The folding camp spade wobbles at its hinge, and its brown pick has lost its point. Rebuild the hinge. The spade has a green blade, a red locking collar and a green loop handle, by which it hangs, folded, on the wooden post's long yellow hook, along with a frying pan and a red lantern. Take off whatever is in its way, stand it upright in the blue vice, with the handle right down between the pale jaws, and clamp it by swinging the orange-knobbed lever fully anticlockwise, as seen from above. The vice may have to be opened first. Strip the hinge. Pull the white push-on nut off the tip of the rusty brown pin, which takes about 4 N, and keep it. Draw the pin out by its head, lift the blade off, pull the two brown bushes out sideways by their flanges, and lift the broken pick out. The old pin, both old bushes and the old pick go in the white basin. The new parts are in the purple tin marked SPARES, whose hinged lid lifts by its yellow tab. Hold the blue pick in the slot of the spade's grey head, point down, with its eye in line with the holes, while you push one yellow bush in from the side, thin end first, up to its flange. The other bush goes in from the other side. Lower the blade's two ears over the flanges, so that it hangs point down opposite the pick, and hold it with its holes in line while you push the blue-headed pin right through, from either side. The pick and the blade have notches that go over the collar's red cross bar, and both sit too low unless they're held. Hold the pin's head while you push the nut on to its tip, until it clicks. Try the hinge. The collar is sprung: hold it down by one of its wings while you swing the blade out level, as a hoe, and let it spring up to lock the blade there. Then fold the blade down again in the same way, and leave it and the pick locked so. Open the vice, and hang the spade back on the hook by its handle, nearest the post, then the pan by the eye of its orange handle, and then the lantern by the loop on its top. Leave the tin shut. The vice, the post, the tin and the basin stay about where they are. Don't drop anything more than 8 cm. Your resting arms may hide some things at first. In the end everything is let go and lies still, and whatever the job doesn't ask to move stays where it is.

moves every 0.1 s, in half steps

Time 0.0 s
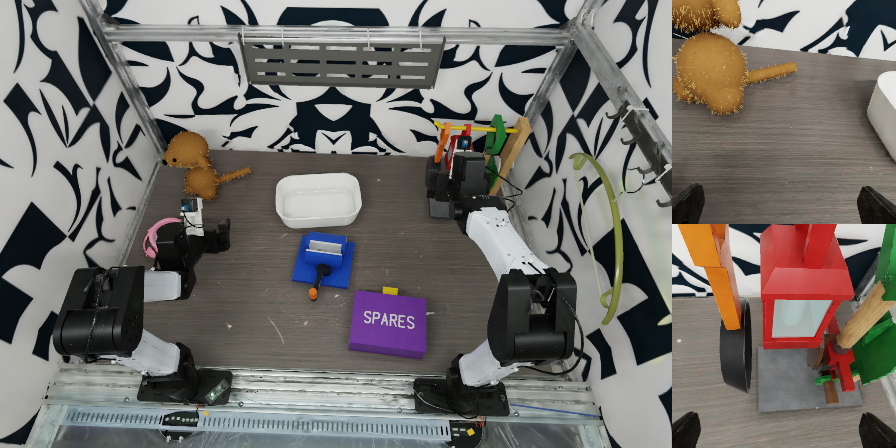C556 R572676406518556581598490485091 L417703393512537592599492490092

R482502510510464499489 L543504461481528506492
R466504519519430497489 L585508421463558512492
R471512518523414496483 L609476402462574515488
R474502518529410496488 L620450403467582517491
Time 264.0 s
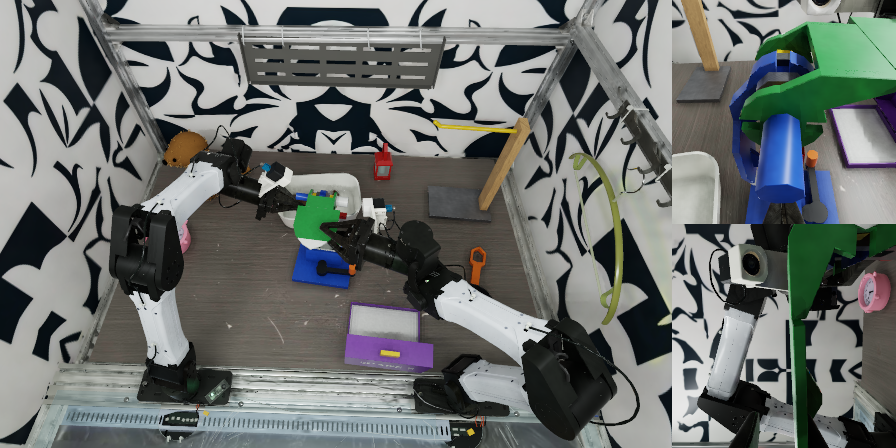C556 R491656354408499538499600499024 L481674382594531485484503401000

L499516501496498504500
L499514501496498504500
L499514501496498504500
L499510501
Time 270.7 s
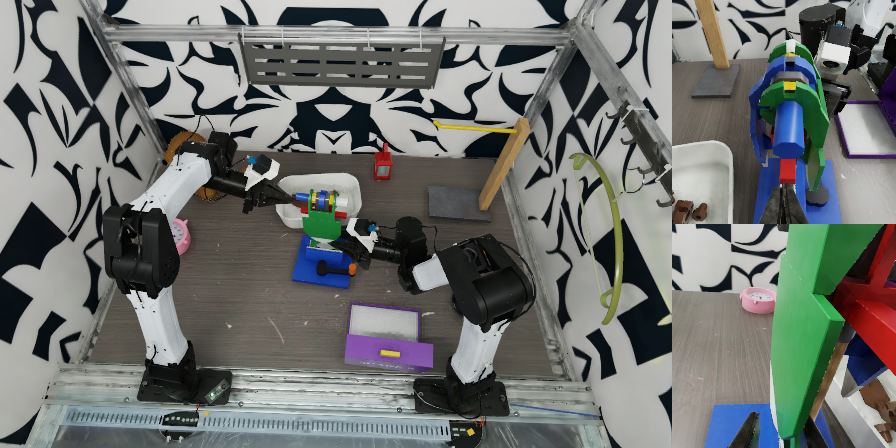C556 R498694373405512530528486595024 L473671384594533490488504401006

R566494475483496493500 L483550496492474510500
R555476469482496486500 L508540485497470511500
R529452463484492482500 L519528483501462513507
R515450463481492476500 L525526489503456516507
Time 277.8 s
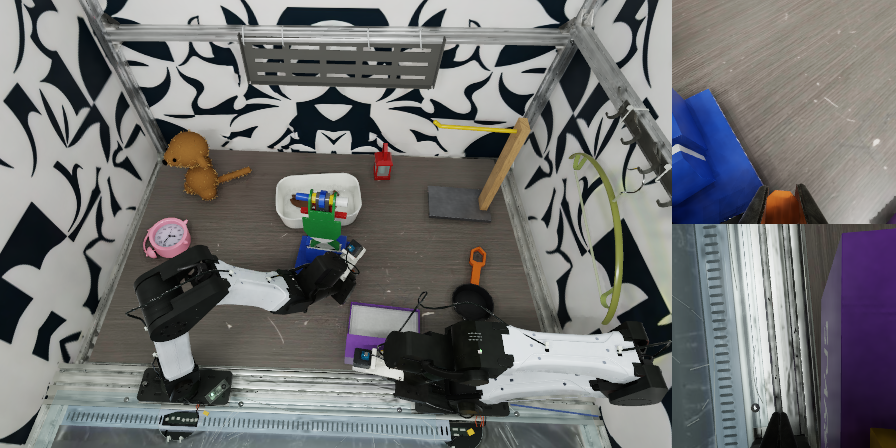C556 R523698293459591505512501599000 L509716360554564555571500430018

L452500435
L446500446500500503490
L442500453
L435502464
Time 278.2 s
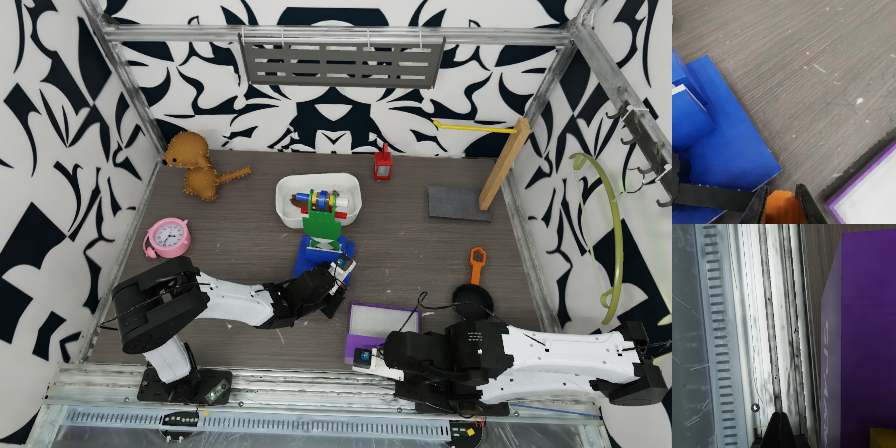C556 R523698293459591505512501599000 L503716352555564554570500429018

L434502471
L449502482
L451502488498498504490
L452502492
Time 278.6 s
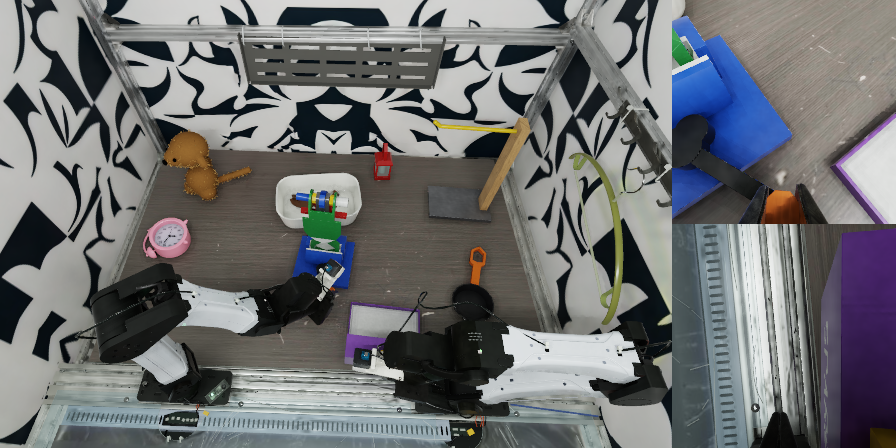C556 R523698293459591505512501599000 L497716349555564554570500428018

L448502493
L451502496
L457502501
L462502502
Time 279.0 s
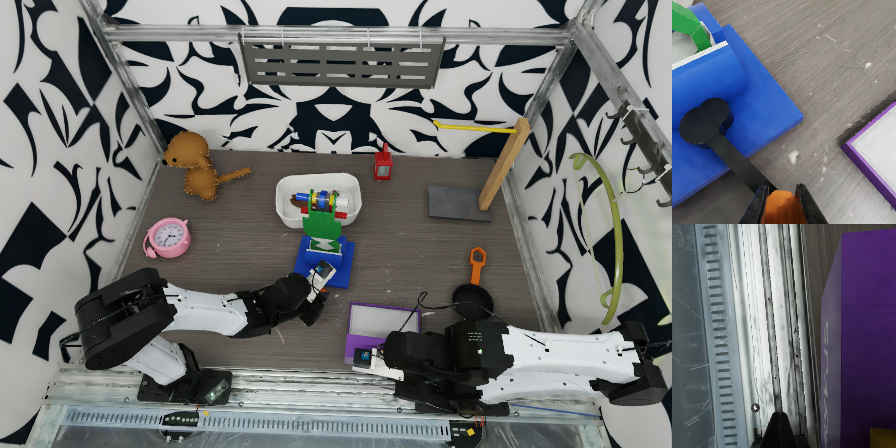C556 R523698293459591505512501599000 L492716348556564553569500428018

L463502504
L461502505500494503490
L460502506500492503490
L464502505500492503490
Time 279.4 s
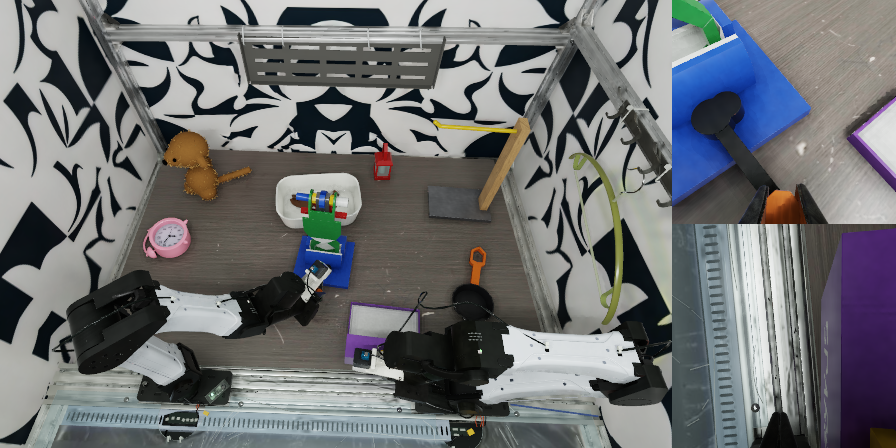C556 R523698293459591505512501599000 L490716348556565552569499427018

L470502505500492503490
L476502506500492503490
L478500506501492501490
L478502506501492501490
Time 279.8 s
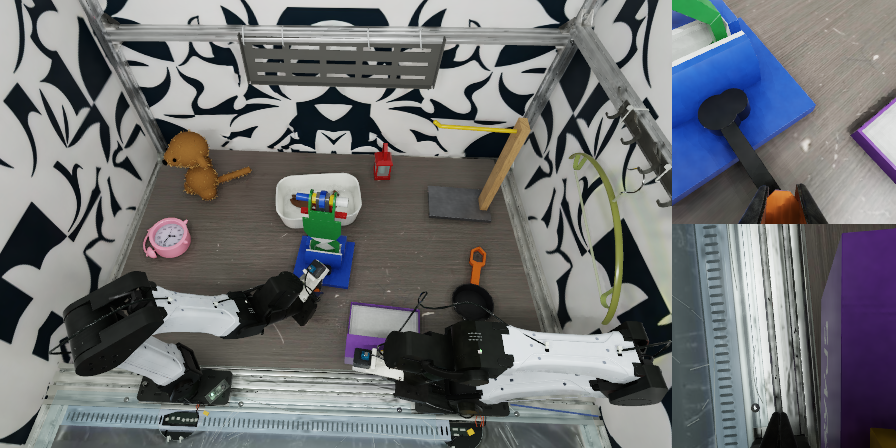C556 R523698293459591505512501599000 L488716348555565552569499428018

L480502505501494501490
L487502504
L491500502
L496500501
